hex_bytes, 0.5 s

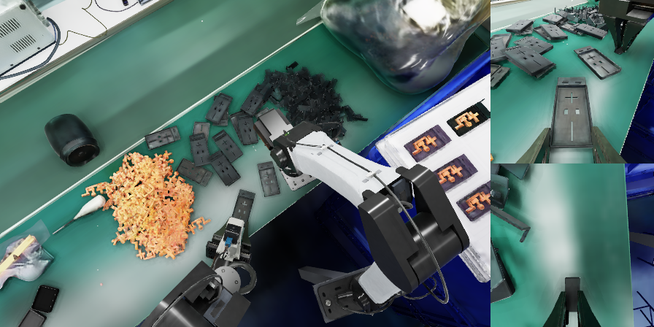R 124 766 202, 19 98 9, 45 -1 -89, 13. L -20 768 70, 26 38 89, 96 -1 -27, 41. Camera 779, 0 96 28, 100 0 0

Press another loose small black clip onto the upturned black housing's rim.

8087F75D78607FF6C0E9E800800800800800800ACD
